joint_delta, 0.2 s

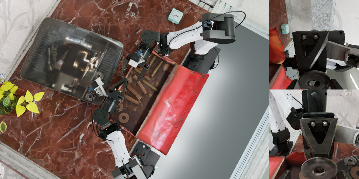R joints 31 82 28 50 -59 0, 210 -9 217, -1 100 -3, 100 1 -4, 66. L joints -30 81 29 50 59 -89, 219 12 227, 1 -100 -1, 2 -1 100, 43. Camera 102 123 1292, 6 -10 -99, -86 -51 0

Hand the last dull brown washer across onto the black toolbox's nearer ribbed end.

R501498514508506500499 L500500500500500500488
